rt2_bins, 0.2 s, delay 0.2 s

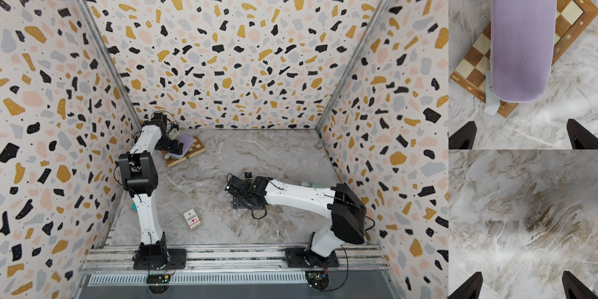R 200 -51 99, 32 -1 -95, -1 -100 1, 82. L 483 317 112, 27 -11 -96, -30 -96 3, 94. Camera -145 62 870, 64 -2 -77, -1 -100 1

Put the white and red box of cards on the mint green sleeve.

0 124 144 126 128 128 139 36 112 136 128 127 129 133 0
